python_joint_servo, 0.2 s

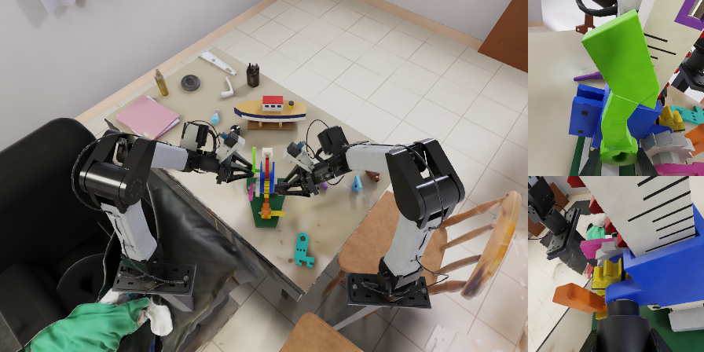R joints 24 105 56 -22 -64 -39, 250 -32 89, -24 87 -42, 89 2 -46, 36. L joints -14 104 46 6 71 35, 293 70 103, -5 -97 -25, -97 -2 26, 25. Camera -189 0 857, 53 3 -85, 5 -100 -1
right.servo_j([0.422, 1.837, 0.972, -0.381, -1.110, -0.680])
right.gripper.move(0.036)
left.servo_j([-0.250, 1.811, 0.806, 0.097, 1.245, 0.615])
left.gripper.move(0.025)

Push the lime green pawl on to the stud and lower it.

right.servo_j([0.422, 1.837, 0.972, -0.383, -1.110, -0.680])
right.gripper.move(0.000)
left.servo_j([-0.263, 1.818, 0.813, 0.109, 1.241, 0.604])
left.gripper.move(0.021)
